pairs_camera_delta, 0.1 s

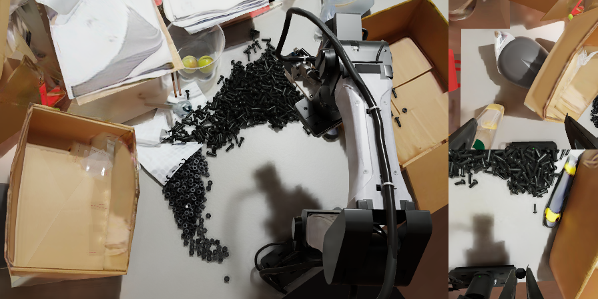R 171 -50 834, -3 26 96, 84 -52 17, 9. L -399 144 617, -22 -4 97, 84 -51 17, 92. Camera 932, 0 -34 -94

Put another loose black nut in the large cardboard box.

R: position x=+34 y=-21 z=-4 rotation rx=+1.1 ry=-0.6 rz=-0.9 grip=-5 | L: position x=+0 y=+0 z=+0 rotation rx=+0.1 ry=+0.0 rz=+0.0 grip=+1
